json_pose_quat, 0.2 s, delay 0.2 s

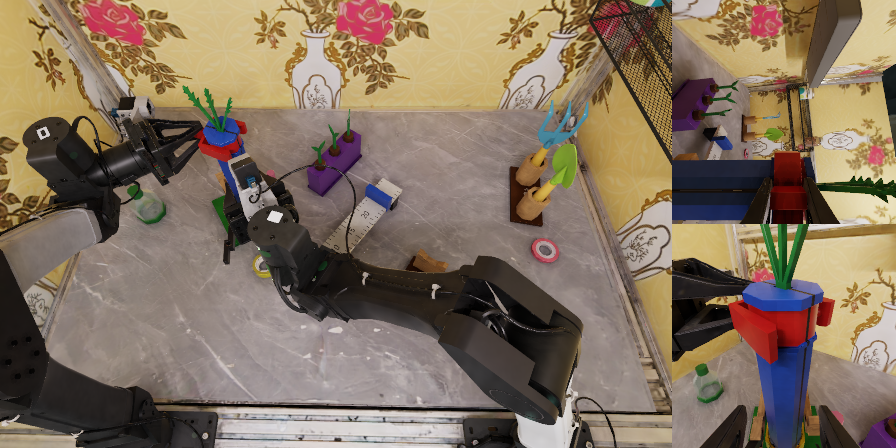R 369 160 219, 86 51 -9, 51 -86 -1, 49. L 430 236 272, 54 -84 0, -8 -6 99, 22. Camera 10 -9 726, 49 3 -87, 2 -100 -2
{"right": {"position": [0.369, 0.160, 0.219], "rotation": [0.182, -0.712, -0.191, -0.651], "gripper": 0.049}, "left": {"position": [0.430, 0.236, 0.272], "rotation": [0.667, 0.689, 0.163, 0.232], "gripper": 0.022}}

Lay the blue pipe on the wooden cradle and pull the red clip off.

{"right": {"position": [0.377, 0.164, 0.216], "rotation": [0.178, -0.713, -0.195, -0.649], "gripper": 0.066}, "left": {"gripper": 0.018}}
